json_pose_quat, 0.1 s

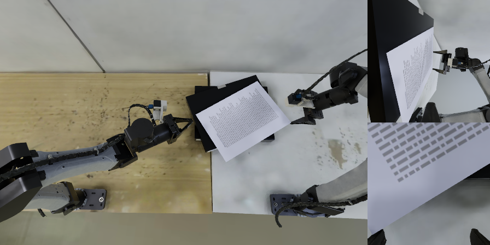R 337 -400 73, 0 47 -88, 100 0 0, 87. L 260 -1 157, 48 -84 -25, 13 -22 97, 0. Camera 57 3 737, 33 2 -95, 2 -100 -2
{"right": {"position": [0.337, -0.400, 0.073], "rotation": [0.174, -0.686, -0.686, -0.171], "gripper": 0.087}, "left": {"position": [0.260, -0.001, 0.157], "rotation": [0.591, 0.764, 0.207, 0.154], "gripper": 0.000}}

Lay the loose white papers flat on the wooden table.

{"right": {"gripper": 0.086}, "left": {"position": [0.254, -0.005, 0.166], "rotation": [0.602, 0.752, 0.211, 0.168], "gripper": 0.013}}
